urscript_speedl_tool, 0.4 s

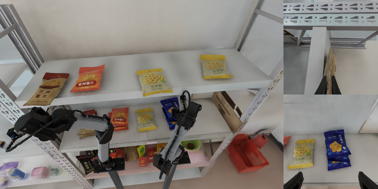R 227 745 631, -7 53 85, 100 -1 9, 93. L -504 496 436, -68 7 73, -7 -100 3, 10. Camera 1068, -2 69 73, 100 3 0

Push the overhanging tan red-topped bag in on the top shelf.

speedl(in_tool([0.000, 0.000, 0.000, 0.00, 0.00, 0.00]), a=5) # right
rq_move(0) # right
speedl(in_tool([0.011, -0.023, 0.005, 0.02, 0.01, -0.01]), a=5) # left
rq_move(228) # left
